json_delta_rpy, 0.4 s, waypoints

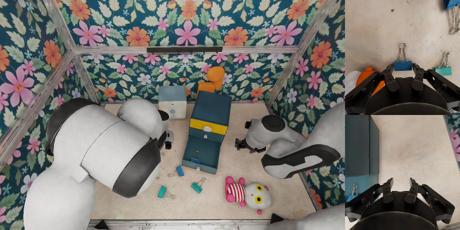R 378 -298 99, 23 -8 -97, -32 -95 0, 51. L 416 184 19, 0 21 -98, -100 -2 0, 60. Camera -51 77 889, 65 -1 -76, -3 -100 -1

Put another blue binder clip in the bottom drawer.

{"right": {"position": {"x": 0.0, "y": -0.1, "z": 0.0}}, "left": {"position": {"x": -0.5, "y": -0.9, "z": 19.9}, "grip": 0.09}}
